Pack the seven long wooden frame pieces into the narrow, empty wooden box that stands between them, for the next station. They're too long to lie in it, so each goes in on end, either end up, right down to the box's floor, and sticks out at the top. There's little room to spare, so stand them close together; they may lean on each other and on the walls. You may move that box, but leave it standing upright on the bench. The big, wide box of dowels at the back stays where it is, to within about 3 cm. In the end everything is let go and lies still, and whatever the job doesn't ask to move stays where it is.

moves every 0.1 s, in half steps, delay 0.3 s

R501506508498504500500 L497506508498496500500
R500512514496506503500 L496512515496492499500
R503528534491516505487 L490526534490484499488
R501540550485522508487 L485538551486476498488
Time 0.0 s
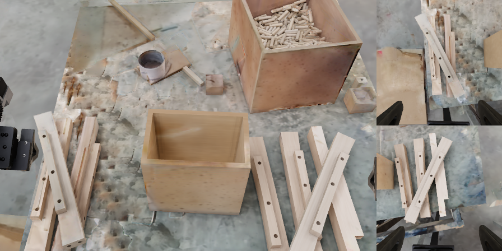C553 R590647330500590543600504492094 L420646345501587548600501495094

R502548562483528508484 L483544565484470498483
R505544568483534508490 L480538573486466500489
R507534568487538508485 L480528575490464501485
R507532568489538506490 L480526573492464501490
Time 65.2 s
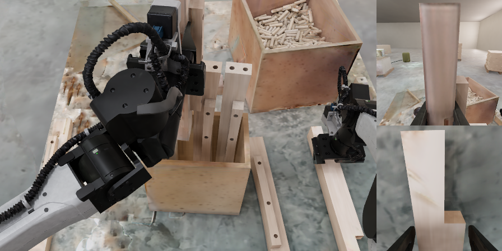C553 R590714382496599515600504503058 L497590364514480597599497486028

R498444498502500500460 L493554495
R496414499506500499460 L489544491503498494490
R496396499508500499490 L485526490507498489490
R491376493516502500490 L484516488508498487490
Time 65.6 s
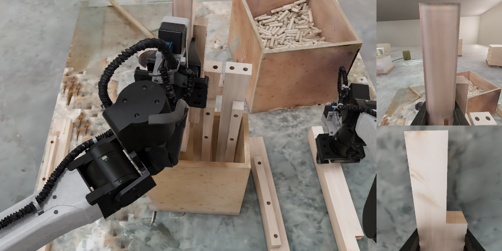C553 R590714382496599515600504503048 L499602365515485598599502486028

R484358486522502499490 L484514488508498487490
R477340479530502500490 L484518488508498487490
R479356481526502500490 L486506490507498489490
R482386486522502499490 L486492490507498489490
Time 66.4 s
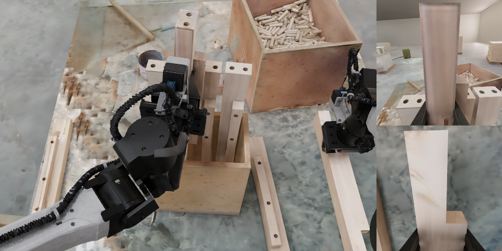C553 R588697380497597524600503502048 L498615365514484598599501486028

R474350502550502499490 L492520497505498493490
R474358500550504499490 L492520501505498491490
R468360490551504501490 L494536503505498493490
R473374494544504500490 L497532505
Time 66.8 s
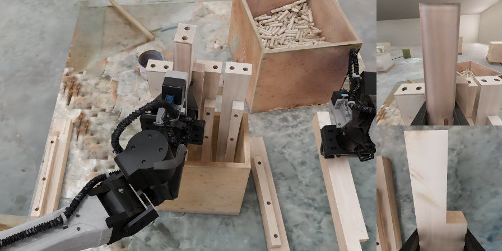C553 R584688374497595531600503502048 L498622364514484598599501486028

R473364498549504501490 L499536506
R473358498553504501490 L501544510
R470350490557504500490 L504558512
R477362493550504499490 L506556513
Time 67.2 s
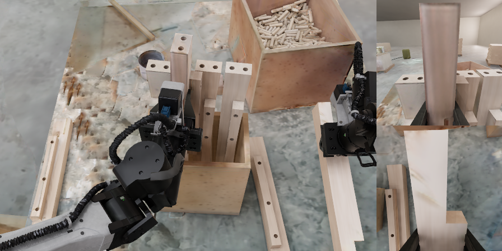C553 R579676371496590544600503502048 L496626363514482597599499486028

R479354497554504499490 L506556513
R479354497556506498490 L503554510
R476348489559506500490 L503560510
R481358493553506501490 L505552509
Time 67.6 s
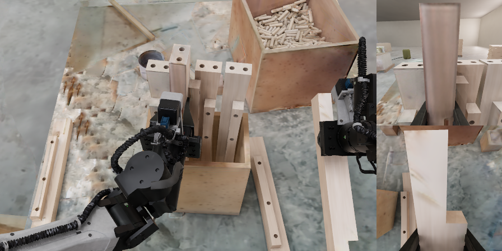C553 R575667368496584554600503503048 L496633364513482597599499486028

R481348493557506500490 L505546509
R481344493559508500490 L503538506
R476336485563508502490 L501538506
R485352490557506502490 L503536506
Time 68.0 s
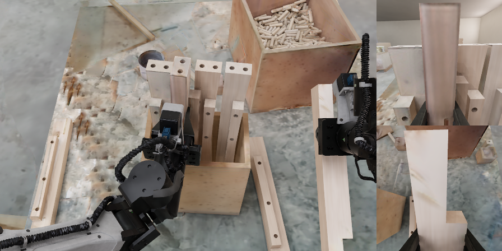C553 R571658365497577564600502503048 L496640364513482597599499486028

R495370495551506503490 L503530508
R495364495553508503490 L503528508
R486352488557508502490 L503530506
R486356488555506505490 L503532508
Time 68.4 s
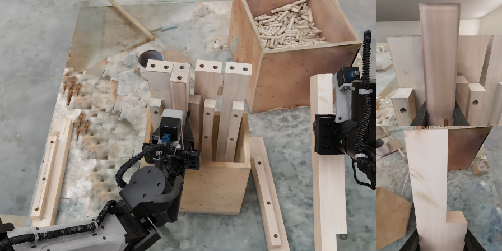C553 R567648362498569573600501503048 L496643364513481597599498486028

R485336482561506506490 L503536508
R498354488555508507490 L503530508
R499368490551508505490 L503528508
R494354485555506507490 L503526508
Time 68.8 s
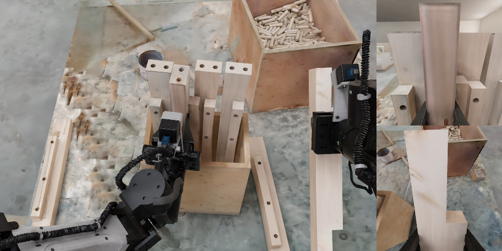C553 R564642361499563578600499502048 L496644364513480597599497486028

R487334478564506507490 L503524508
R489340477562506508490 L503526508
R500354482556506511490 L503526508
R501346478558508510490 L503524506
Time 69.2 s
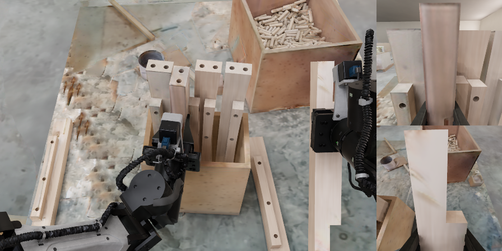C553 R562637360500557582600498502048 L496644364513480597599497486028

R501358480554508509490 L502514502
R492336471562508510490 L504504497498500500532
R498342472558508512490 L504504497498500500532
R507350475554508513490 L504506499498500500526
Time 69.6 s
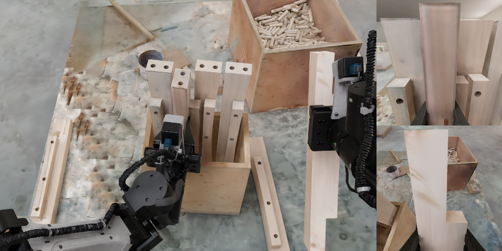C553 R560630358500549587600497502048 L497647365513481597599498486028

R506336471560508514490 L508516499495500505500
R508342473556508514490 L510522499491500509500
R506346471556506514490 L512526500491500511500
R514354472553506515490 L510528501489500512500
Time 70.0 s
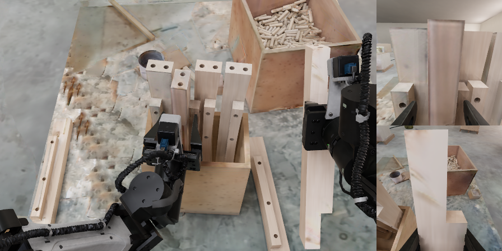C553 R557626357500544590600495502048 L496644365512477597599494486058

R507332465560506514490 L512528500489500512500
R507338465556506514490 L512528500489500512500
R508344467555506515490 L510528501489500512500
R518352467551506515490 L510528501489500512500
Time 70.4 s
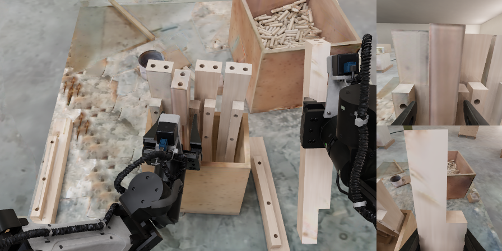C553 R556623357501539592600495501048 L496644365512477597599494486058

R522356469551506515490 L510528501489498512500
R520356469549504516490 L510528501489500512500
R518356469549504516490 L510528501489500512500
R516362470549504516490 L510528501489498512500
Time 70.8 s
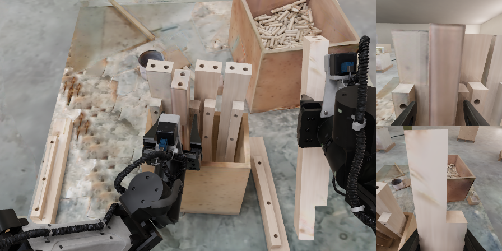C553 R554621357501537593600495501048 L496644365512477597599494486058

R502360469550504513490 L508524501491498511500
R484374474547502508490 L505520503493498507500
R469386480545502504490 L501512504495498505500
R478412489537502503490 L501508504
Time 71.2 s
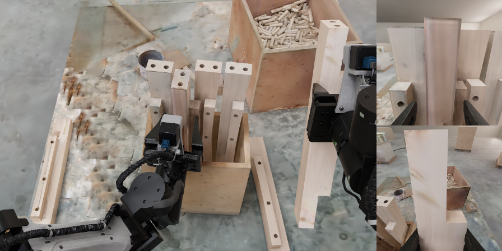C553 R556609353502524597600499498048 L497645364513479597599496486058

R484408486537504503490 L497500492
R485398480541504504490 L496492482
R481392476541504504490 L495488476
R481400478539502507490 L487478451
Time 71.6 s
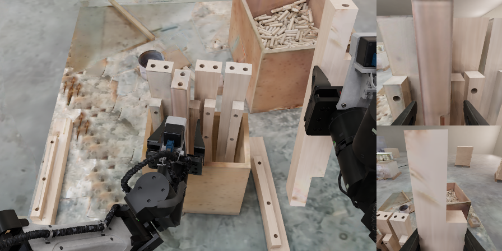C553 R552596349502507600600499498048 L497648364514482597599499486058

R490412483533504508490 L476468429
R495438493525502505490 L473468439
R494460501517500504490 L453474452496496499500
R493476505512498502490 L435492467486494504500
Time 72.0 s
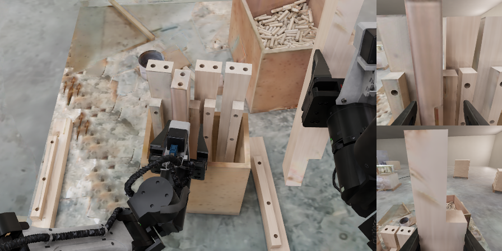C553 R549584345503493600600500497048 L499647359515483597599498485058

R489482508510498503490 L414506475475494507500
R487484508508496503490 L401512487466494505500
R487486508508496503490 L401528497461496507500
R487490508506496501490 L400546506455496510500
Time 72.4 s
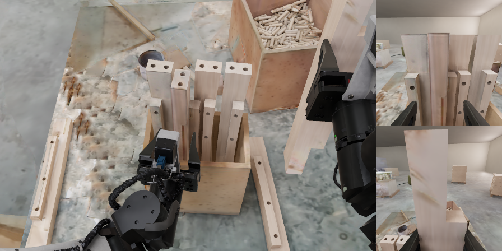C553 R549581344505489599600500495048 L494642352514485598599497485058

R487494508 L408550507453500512500
R489500508 L414540504453502508500
R491504505 L415528500454504504495
R494502501 L417524495454504502495
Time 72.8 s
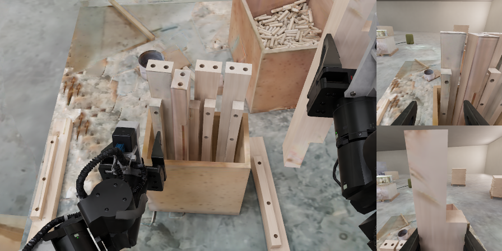C553 R549579344505485599600502495048 L475643353508504600600496492058

R496502501 L416526491456506500500
R496502501 L418526489456506500500
R496502501 L420524489456508500500
R496502501 L424520490455508498500
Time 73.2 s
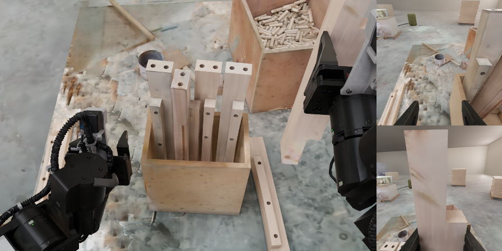C553 R549579345505485599600502495048 L462645355505523597600497496054

L429520496457508498500
L434528501455510498500
L443542512454512500495
L448548517452514501495
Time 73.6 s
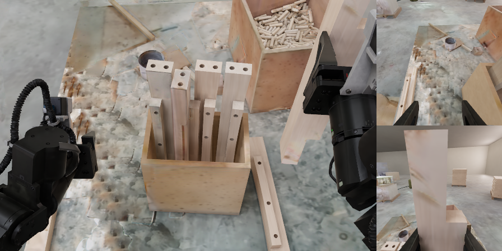C553 R548579345504485599600502496048 L444647356501545589600496501054

L457548526456514500500
L460546532458514500500
L465548537462512499500
L467548541464510499500
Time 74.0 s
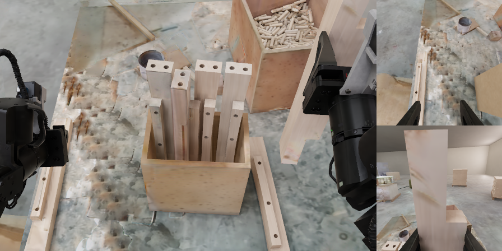C553 R548579345504484599600502496048 L432654361498566575600497505049

L468548545464510501500
L466546547464508501500
L464546547464506501500
L462550544464504499500
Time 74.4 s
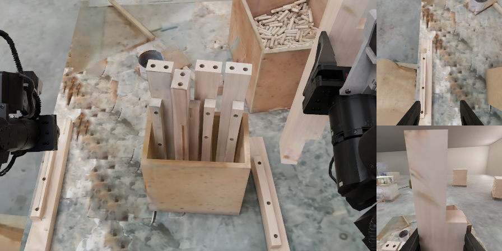C553 R548579345504484599600502496048 L426662368498580560600499505049

L461552540464504499495
L461556538462504499495
L464562533464504499500
L466568529466502499500
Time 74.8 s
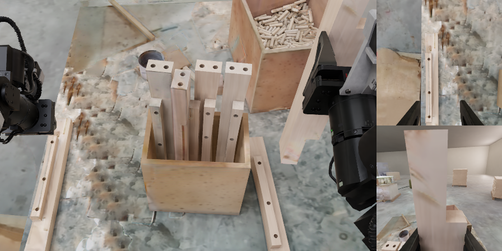C553 R548579345504484599600502496048 L419671380497590543600501505047

L470576520469502498500
L474574516476502499500
L481556507482502498500
L484548504488502500500
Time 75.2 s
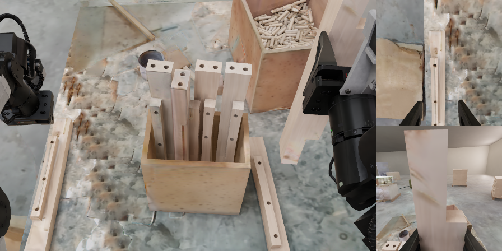C553 R548579345504484599600502496048 L414681389497596528600502505045

L487540506494502499500
L487540506
L487544506
L485546508494502499500
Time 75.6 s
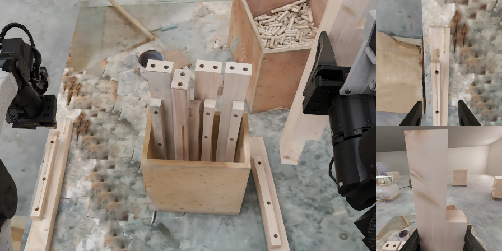C553 R548579345504485599600501496048 L413689390497598522600502505045

L487544506494502499500
L486542504
L487534506
L487532508
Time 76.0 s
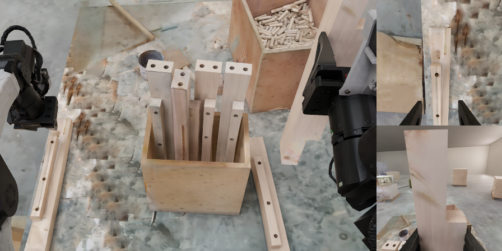C553 R548579345504485599600501496048 L413691391498598521600502505045

L487538506
L488542502
L488540500
L488536498
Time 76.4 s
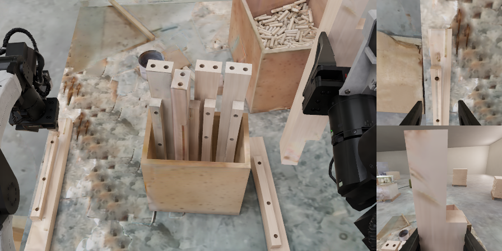C553 R548579345504485599600501496048 L412693393497598521600502505045

L488530498
L490528497
L489528495
L489528495
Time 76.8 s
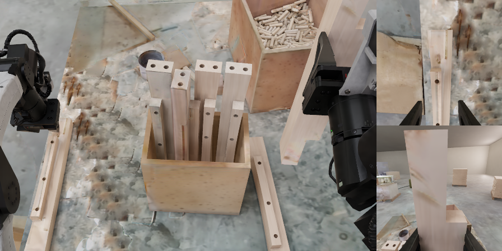C553 R548579345504485599600501496048 L412695393497598521600502505045

L489526495
L494516499
L500506500
hold
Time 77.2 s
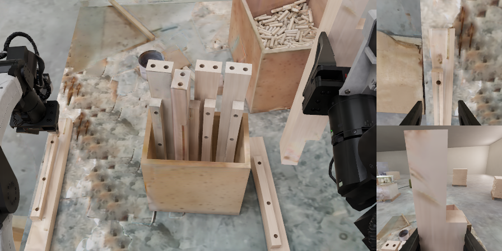C553 R548579345504485599600501496048 L411697392497598520600502504045

hold
hold
hold
hold
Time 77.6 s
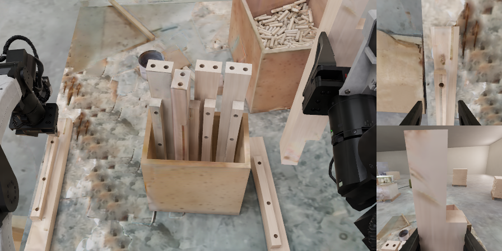C553 R548579345504485599600501496048 L410699392497598519600502504045

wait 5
R490500501
R478500503
R454500506
R437498511
R429488512505506503490
R433480509507508505490
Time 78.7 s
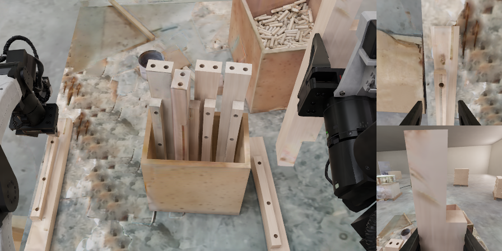C553 R544581345501486599600500499048 L410699392497598519600502504045

R441472508509512507490
R444468506509514509490
R444470506507512509490
R440474506507512507490
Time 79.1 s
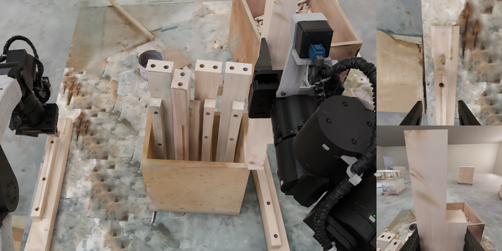C553 R528583347497488599600498503048 L410699392497598519600502504045

R439480508505510507490
R435484511505510505490
R433486511503510504490 L500506500
R431488511503508504490 L500514500
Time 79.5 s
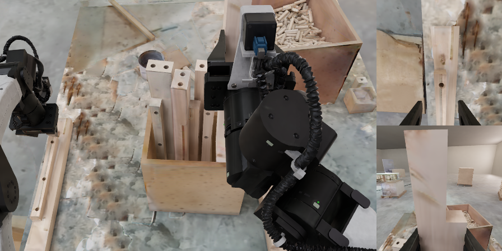C553 R515581349499486599600499501048 L410699392497598519600502504045

R429490510502508502490 L500534500
R429494510502508502490 L499546506
R431496515500506500490 L500550512506500499500
R434498521 L498546518510500501500
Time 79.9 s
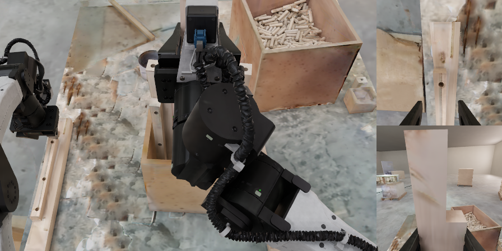C553 R500580351500485599600501500048 L411702391498599517600502504045

R460504534498506498490 L499534522510500501500
R480516543497504492490 L501528522510500501500
R493538537494504489490 L499514522510500501500
R498548531494502489490 L498510518508500499500
